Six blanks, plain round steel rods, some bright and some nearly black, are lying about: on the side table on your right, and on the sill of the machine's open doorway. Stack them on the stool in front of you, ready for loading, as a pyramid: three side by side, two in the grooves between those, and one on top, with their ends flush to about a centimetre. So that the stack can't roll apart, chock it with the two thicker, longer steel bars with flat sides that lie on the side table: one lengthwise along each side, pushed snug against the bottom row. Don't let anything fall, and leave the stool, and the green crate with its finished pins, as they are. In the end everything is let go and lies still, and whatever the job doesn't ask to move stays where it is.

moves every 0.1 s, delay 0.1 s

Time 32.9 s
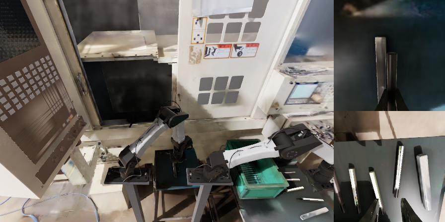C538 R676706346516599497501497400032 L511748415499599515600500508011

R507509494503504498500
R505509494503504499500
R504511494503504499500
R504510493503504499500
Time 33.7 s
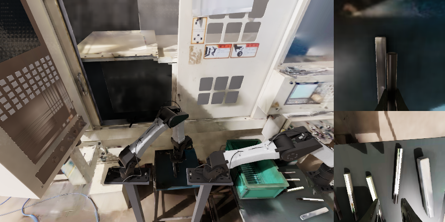C538 R678709346517599497499497400032 L511748415499599515600500508011

R503504495502503499500
R503504495502503499500
R502505495502503500500
R502505495502503500500
R503504495502503499500
R502504495502503500500
R501505495502503500500
R502504495502503500500
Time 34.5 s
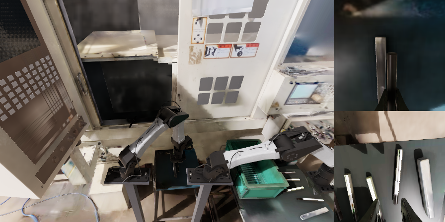C538 R678709346517598497499497400032 L511748415499599515600500508011

R501505495502503500500
R501505495502503500500
R501505495502503500500
R501505495502503500500
R501505495502503500500
R501505495502503500500
R501505495502503500500
R501504496502503500500
R501502498502502500500
hold
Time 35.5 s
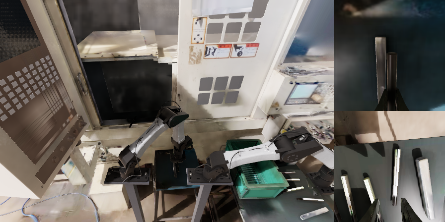C538 R678710344516599498497498400032 L511748415499599515600500508011

hold
hold
hold
hold
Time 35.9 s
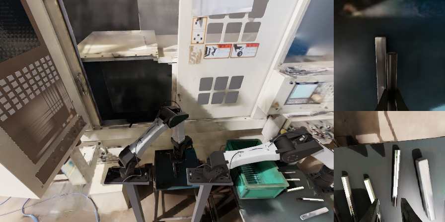C538 R678710344517599499497499400032 L511748415499599515600500508011

hold
hold
R500512497500501500500 L502507501
R501521495 L503514501500501500490
R501526494 L504518501
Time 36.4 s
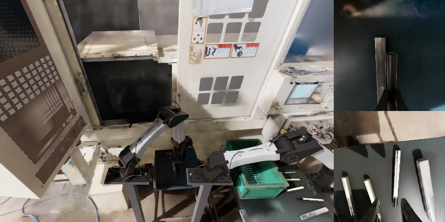C538 R679712344517599499497499400032 L511749415500599516600499508011

R500520495 L500517498
R502513496500501499500 L498515496
R505508497 L500514498500501501490
R505508497 L501514499
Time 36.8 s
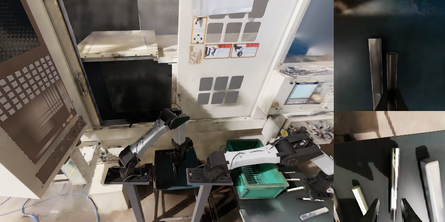C538 R678719343516599499495500400032 L513753416500599516600499507011

R502510497 L500513499
R502510498500501500500 L498512498
R502507498 L499510499
R502506498 L498510498
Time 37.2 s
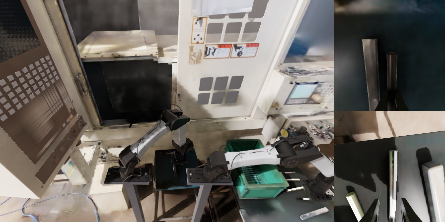C538 R678723342516599499495500400032 L513755415500599516600499507011

R501506498 L499511498
R502505497 L498510498
R503503498 L498509499
R503501498 L498507499
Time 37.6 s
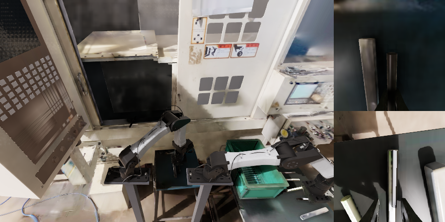C538 R678725342515599499494500400032 L513756415500599516600499507011

R503499499 L498506499
R503499499 L497506499
R503499499 L497506498
R503499499 L497506498
R503499499 L497506498
R503499499 L497506498
R503499499 L497506498
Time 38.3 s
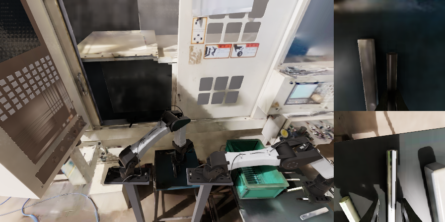C538 R678725342516599499494500400032 L514756415500599516600499507011

R502499500 L497505498
L499503500
hold
hold
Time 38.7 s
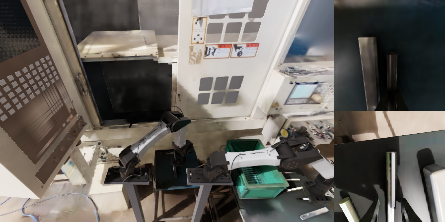C538 R678725342516599499494500400032 L513758415499599516600500507011

hold
hold
hold
R500499500499500500467 L499500500500501500516
R500499500499500500468 L499500499500501500516
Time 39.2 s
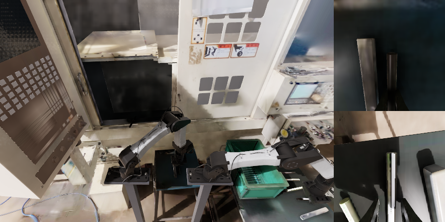C538 R678725342516599499494500400022 L513758415500599516600499507013

R500499500500500500489 L499500499500500500512
R500499500500500500489 L498500499
R500499500499500499489 L498500499
L498500499
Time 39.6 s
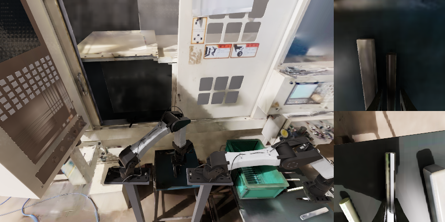C538 R679725342517599499494500400012 L513758415500599516600499507026

R502488500499500499490 L505490504501501498500
R504477501499500498490 L511481509503501497500
R496459508499497500490 L501465503501501499500
R487441515499495502490 L491449497500501501500
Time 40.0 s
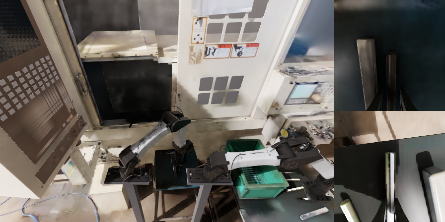C538 R678725342516599499494500400012 L513757415500599516600499507026

R483421519499492500490 L487431498500502502500
R495430516499492496490 L493448502
R493428521499489495490 L491446504503503500500
R476435525499487499490 L478442501502504502500
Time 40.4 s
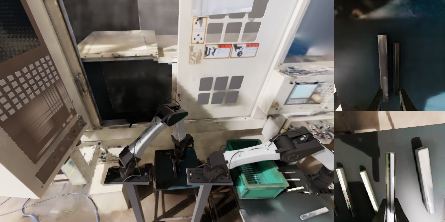C538 R674707344515599499498499400012 L511739414498599517600501504026

R461434528500485501490 L469430500502505504500
R458431530500484499490 L469426509503505503505
R457429531500483497490 L466428511503506502505
R459441527500485497490 L465442511502506502500
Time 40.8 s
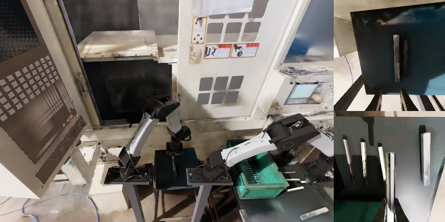C538 R661689351511599501511500401012 L501717414494598517600506501030

R462455524501487497490 L466454511501506502500
R463467521501488499490 L468461510499506503500
R469476516501491500490 L474471506499505502500
R469477517500491499490 L476472509499504501500
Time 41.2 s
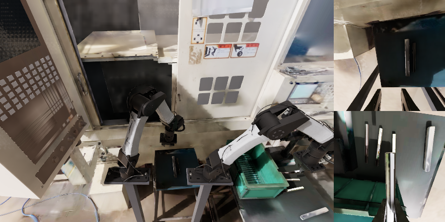C538 R651679356512599503520500402012 L492704418492598517600509497030

R465476519500490498490 L473470511498504501500
R461474521500489498490 L469466515498504500500
R470476518501491497490 L481469517500504498500
R469479518501491497490 L484468521500505496500
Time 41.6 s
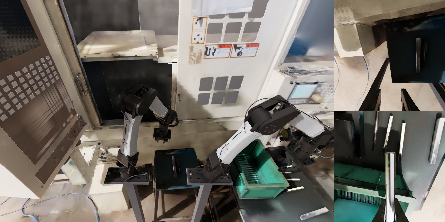C538 R642674361512599503527500404012 L481697421488598513599513496030

R462483519501490498490 L481468520499505496500
R457484522500488498490 L475465523498504496500
R469484518501490497490 L485472518500504495500
R469487517501490497490 L486472519501505495500
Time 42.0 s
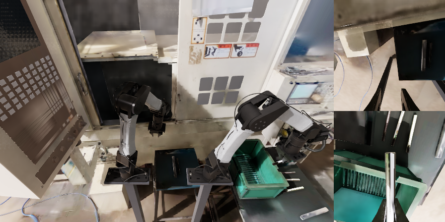C538 R633672365511599504533500406012 L474691426487599509599513494030

R463491518500490498490 L482470516499505495500
R455492521500488499490 L476466521499504495500
R455491523501487497490 L474464525501505494500
R456493521501488497490 L474465525502506494500
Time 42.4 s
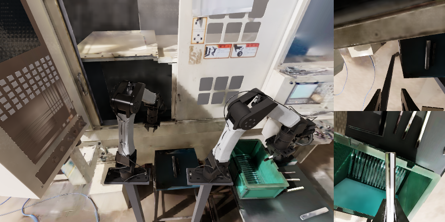C538 R622670370511599506541500409012 L467684431488599505599512492030

R456495521501488498490 L473466523502507494500
R456498522501487498490 L473468524504507493500
R455500522501487498490 L472471525505507493500
R455501521501487498490 L471474523506507494500
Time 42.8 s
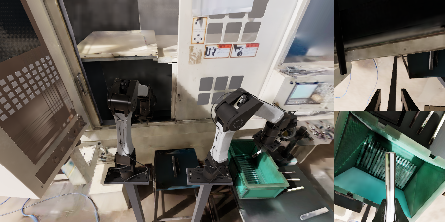C538 R610669377512599508553500415012 L456676439491599507599510489030

R456502520502487498490 L471477524507507494500
R457504520502488497490 L470480524507507494500
R457505520502488498490 L470482524507507494500
R456507519502488499490 L476493520504507495500
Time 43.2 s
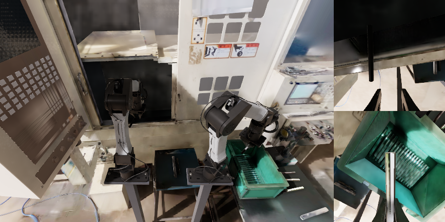C538 R597670385513598511566500425012 L445670447494599514599508487030

R457509518502488499490 L482504516501506495500
R458511516502488499490 L486510514499505495500
R458514515501488500490 L490510512500504495500
R459517514501488500490 L494508509500503496500
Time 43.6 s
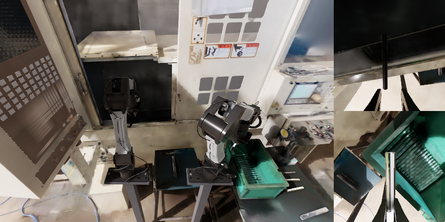C538 R584672393512598516577501436012 L438672452496599514598506483030

R460519512500488500490 L498507507500502496500
R461521510499489501490 L499504506500501496500
R462523509499490501490 L499502505501501496500
R463525507498491501490 L498500504501500496500
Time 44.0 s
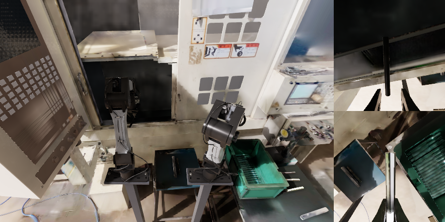C538 R572678400509598519586502449012 L437675453497599512598505482030

R463529503496491502490 L499499504502500496500
R465532501494491501490 L499499504502500497500
R467532500494492501490 L500499503502500497500
R468533499494492500490 L500498502501500497500
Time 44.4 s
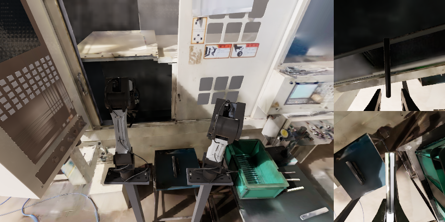C538 R559687406503598519593504462012 L437675454497599512598505482030

R469533497494493499490 L500499501501500497500
R471533496494493499490 L500499501501500497500
R473534494494494498490 L500499501501500497500
R474535494495494498490 L500499501501500497500
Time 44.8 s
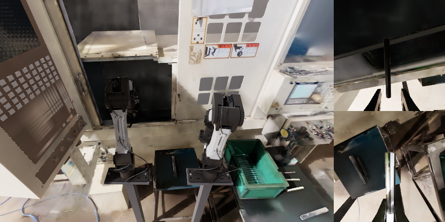C538 R550696410500598517596505471012 L437675454497599513598505482030

R475535492494494497490 L500499501501500497500
R476535490494494497490 L500499501500500497500
R477535491495493496490
R478534492497493496490
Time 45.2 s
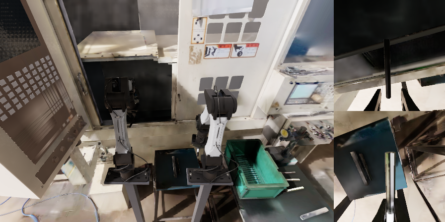C538 R541708412499599515598504480012 L437675454499599513598503482030

R479534493497493496490
R480533494498493496490
R480532497499494496490
R480531502501493496490
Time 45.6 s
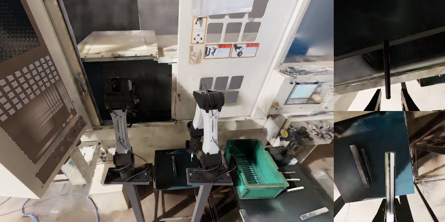C538 R533720411499599512599503489012 L437675454500599513598503482030

R480532503502493497490
R481532501502493496490
R484532498501494496490
R488529497501495496490
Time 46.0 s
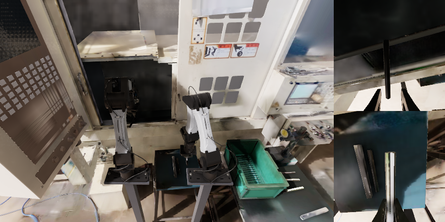C538 R524734413498599515600503499012 L437675454500599513598502482030

R492525497501496497490
R494519497501497497490
R496515497501497497490
R497512497501498497490
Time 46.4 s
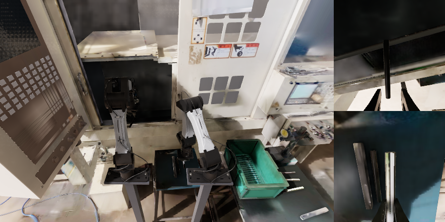C538 R521742413497599515600503502012 L437675454500599513598502482030

R499510497501498496490
R500508496501498496490
R501507496501498496490
R501506496501499497490
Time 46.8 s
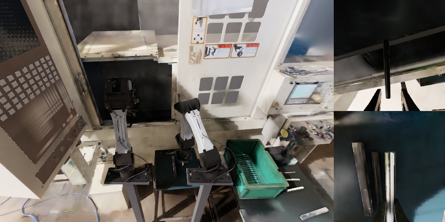C538 R520746414497599516600503503012 L437675454500599513598502482030

R502506496501499497490
R501506496501499497490
R501503496500499497490
R502500496500499497490
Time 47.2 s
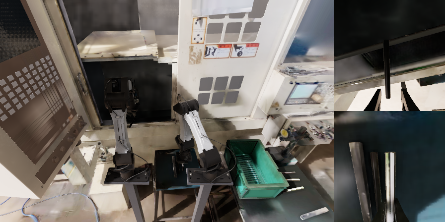C538 R519748414497599516600503504012 L437675454500599513598502482030

R502498497500499497490
R503498495500499497490
R502498496500499497490
R503498495500499496490
R503498495500499497490
R503498495500499497490
R503498495500499497490
R503498495500499497490
R503498495500499497490
R503498495500499497490
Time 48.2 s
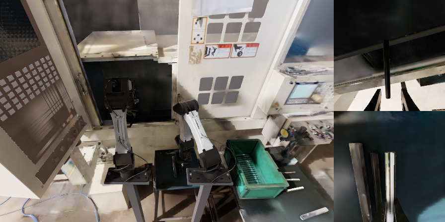C538 R519749414497599517600502504012 L437675454500599513598502482030

R503498495
R502498496
R501498498
R501498498
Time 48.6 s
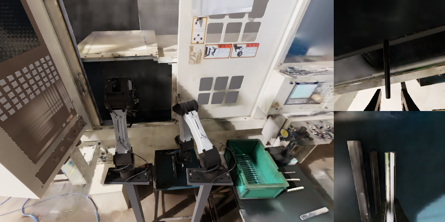C538 R520749413499599517600501505012 L437675454500599513598502482030

R501498498
R501498498
R501498498
R501498498
R501498499
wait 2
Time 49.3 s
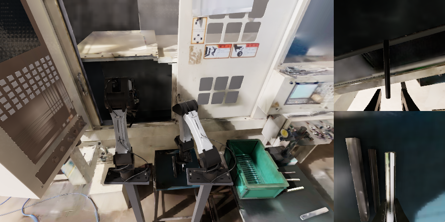C538 R520749412499599516600500505012 L437675454500599513598502482030

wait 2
R498506502 L498510501499499500500
R497512503 L496519502497499499500
R496517503500499500490 L495524503496498499500
R497516502 L497517504
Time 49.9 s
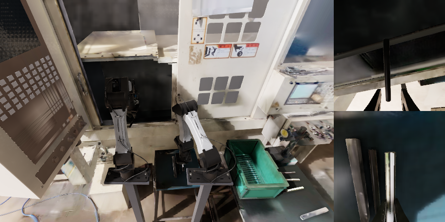C538 R520750413499599517600500505012 L436679454500600509598501482030

R498515501 L498511506
R498514502 L499508507501499500500
R498514501 L498509505
R498512500 L498511504499499500500
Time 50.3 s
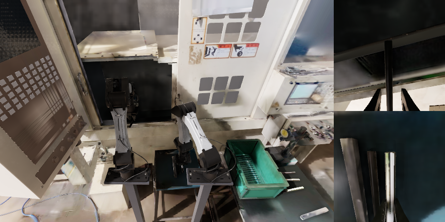C538 R519754413499599516600500506012 L435684454501600506599500483030

R498512500 L498509504
R499510501501499500490 L498506504500498500500
R499510501 L498506504
R499511500 L498507504
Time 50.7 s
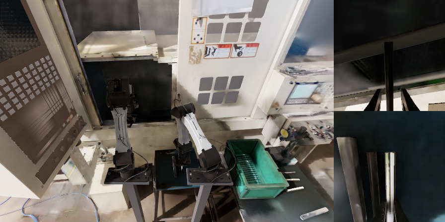C538 R519755413499599517600500506012 L435686454501600505599500483030

R499510500 L499506504
R500508500 L499504502
R500506501 L499502502
R500506501 L499502502
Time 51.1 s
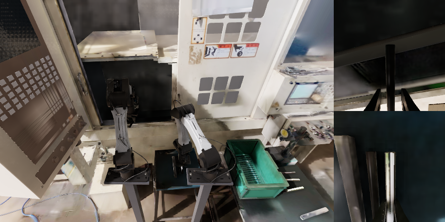C538 R519756413499599517600500506012 L435688455501600505599500484030

R500506501 L499502502
R500506500 L499502502
R500506500 L500501502
R500504499 L500501502
R500503500
R500503500
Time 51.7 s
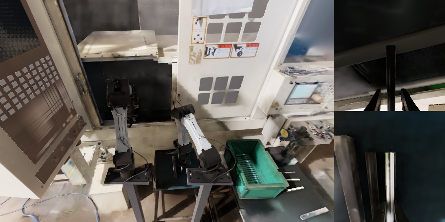C538 R519757413499599517600500506012 L435688455501600505599500484030

R500503500
R500503500
R500503500
R500503500
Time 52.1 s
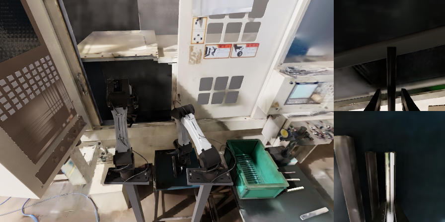C538 R519757413499599517600500506012 L435688456501600506599500485030

R500502500
L500501499
L500501499
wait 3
R500500500500500500515 L500501499499500500470
